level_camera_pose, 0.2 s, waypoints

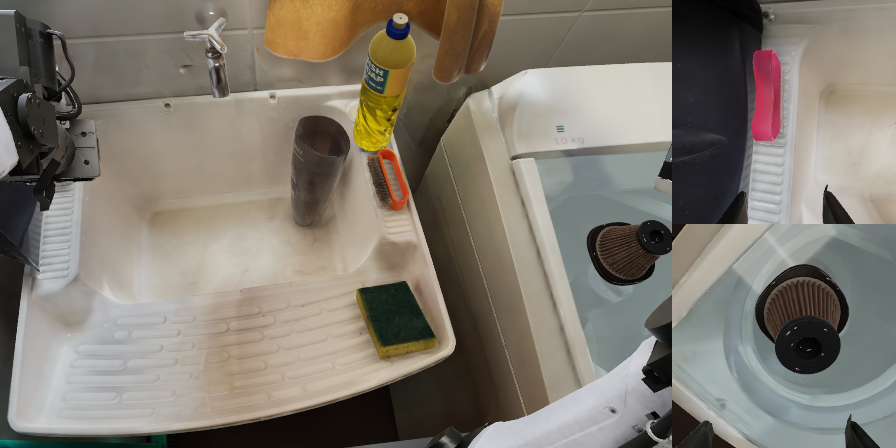R 460 431 226, -2 100 10, 55 -7 83, 71. L -294 515 345, -28 86 43, 95 19 25, 39. Camera 870, 9 88 47, 99 -10 0
R615608306498600510555493583071 L426629336472586543595519525039

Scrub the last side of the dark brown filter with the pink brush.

R614606306498599510554492584071 L428627335472585544595518525039
